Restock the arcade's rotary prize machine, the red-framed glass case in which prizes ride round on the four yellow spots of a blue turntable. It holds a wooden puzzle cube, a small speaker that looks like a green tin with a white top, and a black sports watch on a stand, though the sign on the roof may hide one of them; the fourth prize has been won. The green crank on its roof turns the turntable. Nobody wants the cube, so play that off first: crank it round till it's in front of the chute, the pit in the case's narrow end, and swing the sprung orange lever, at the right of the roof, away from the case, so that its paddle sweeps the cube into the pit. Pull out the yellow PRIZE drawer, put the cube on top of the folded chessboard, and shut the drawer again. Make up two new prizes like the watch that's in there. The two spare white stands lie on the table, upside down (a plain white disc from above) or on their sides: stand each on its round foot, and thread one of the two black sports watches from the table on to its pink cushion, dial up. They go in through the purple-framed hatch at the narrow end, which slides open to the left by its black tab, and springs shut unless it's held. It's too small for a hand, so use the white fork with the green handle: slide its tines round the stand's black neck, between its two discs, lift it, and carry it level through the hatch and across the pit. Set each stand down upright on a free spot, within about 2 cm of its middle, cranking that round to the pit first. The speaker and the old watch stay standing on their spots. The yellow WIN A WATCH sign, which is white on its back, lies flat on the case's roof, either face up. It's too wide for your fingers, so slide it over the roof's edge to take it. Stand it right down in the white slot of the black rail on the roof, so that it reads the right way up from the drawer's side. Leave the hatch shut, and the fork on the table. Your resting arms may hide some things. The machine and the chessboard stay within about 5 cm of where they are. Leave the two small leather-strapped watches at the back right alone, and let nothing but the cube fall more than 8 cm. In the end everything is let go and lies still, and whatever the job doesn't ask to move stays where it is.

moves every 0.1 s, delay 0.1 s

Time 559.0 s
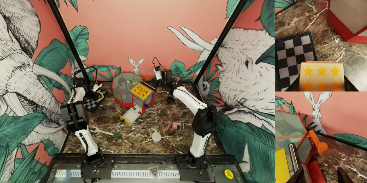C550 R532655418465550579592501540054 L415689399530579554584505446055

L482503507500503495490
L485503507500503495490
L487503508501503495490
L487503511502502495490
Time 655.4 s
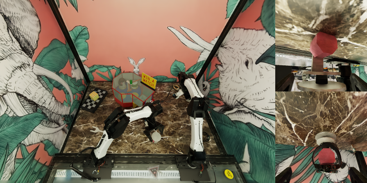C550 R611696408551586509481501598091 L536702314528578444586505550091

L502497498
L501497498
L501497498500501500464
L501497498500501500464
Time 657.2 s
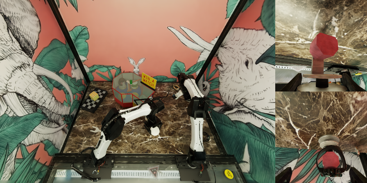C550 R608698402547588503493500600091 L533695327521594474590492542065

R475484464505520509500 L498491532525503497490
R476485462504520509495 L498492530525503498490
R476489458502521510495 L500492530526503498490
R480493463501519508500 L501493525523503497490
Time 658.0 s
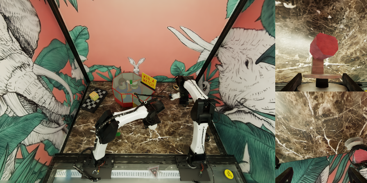C550 R596692384534594496527494596087 L530694336518598507593481531065

R476490460501521510495 L507486524527503496490
R480492464500518508500 L506487521524502496490
R477490464501519509500 L508484521526503496490
R475491461501521510500 L509483522528503496490
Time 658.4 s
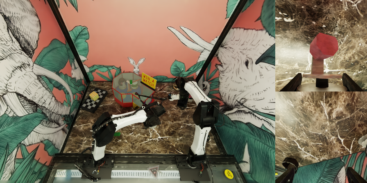C550 R590689375525597494545494589083 L530694338518595525594476523065

R479493465500518508500 L508483520524502496490
R476491464500519509495 L509481520526502496490
R474491463500522510495 L510480522529502495490
R479495467499518509500 L508481519525501495490
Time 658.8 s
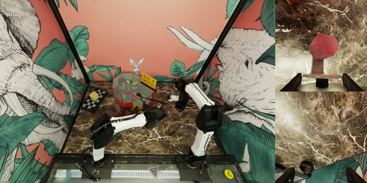C550 R584686367518598493559495581079 L531694339518590539595474516065

R476492466500520509500 L509479519527501495490
R474491465500522510500 L511476521530501494490
R469491461500525511500 L511475519533502494490
R467489461501527512500 L512474518535503494490
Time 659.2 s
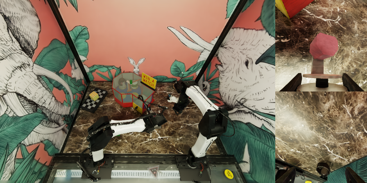C550 R576683357507600494575499567079 L532694340520579558596473504065

R466489464501528513494 L514470519536502493490
R466490467501528513494 L514467519536501492490
R465491474501529513494 L514464518537501491490
R464491480501529513500 L513462517537501490490
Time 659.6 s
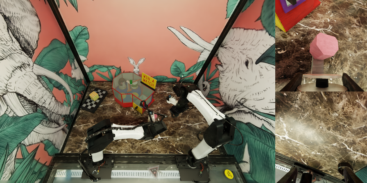C550 R566679348495600497588506547072 L534694341524561575596475489065

R463491489502529514500 L512460515537500490490
R463492494502529514500 L512458514536500489490
R463491502502529514500 L511461512535500490490
R463491507502528513500 L507469510533499491490
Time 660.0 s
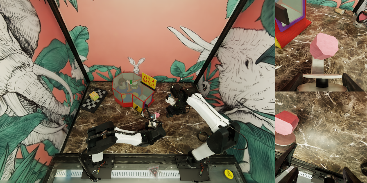C550 R556676346484599503596515524071 L537689342531537588594477476065

R473493507502522510500 L504475509525498493490
R475491511502519509500 L501483507520498495490
R477491512502517509500 L500484506516498496490
R477491513503515508500 L498491504513498497490
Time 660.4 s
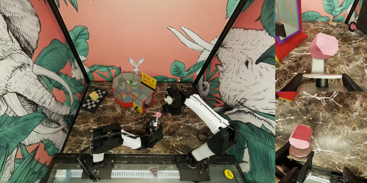C550 R549674348478597508597521507071 L538689342533523592594483471065

R479495511502513507500 L496496503511498499490
R485499509501509505500 L497493503508498497490
R487499508500507505500 L497489503506497495490
R487498507500506505500 L498488503505497494490
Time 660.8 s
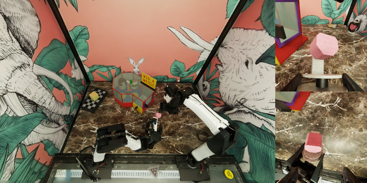C550 R546673349476596511597525499071 L537691342533520592594487469065

R486498507501505504500 L498489503504497494490
R485498506501505504500 L498490503504497495490
R486498507501505504500 L497491503504497495490
R487498507501505504500 L498492502503498495490
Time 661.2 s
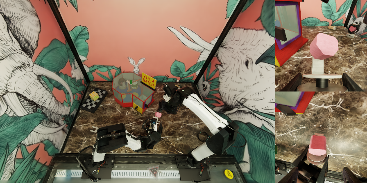C550 R543672350474596513596527495071 L537689343532518593594486470065

R490499506501503503500 L498494502502498496490
R492500505501502503500 L500495501501499497490
R494500504 L500497501
R495500504
